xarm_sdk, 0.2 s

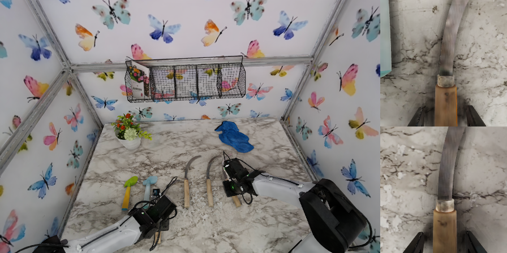R 309 -149 14, 36 8 -93, 23 -97 0, 44. L 192 175 15, 37 0 -93, -1 -100 0, 43. Camera -51 46 831, 68 -2 -73, -5 -100 -1
right.set_servo_cartesian([309.1, -148.6, 14.5, -180.0, -21.5, 13.0])
right.set_gripper_position(401)
left.set_servo_cartesian([191.8, 174.8, 14.7, -179.8, -22.0, -0.8])
left.set_gripper_position(396)

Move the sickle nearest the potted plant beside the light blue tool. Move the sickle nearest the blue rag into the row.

right.set_gripper_position(343)
left.set_servo_cartesian([191.6, 174.5, 14.5, -179.8, -22.0, -0.9])
left.set_gripper_position(342)
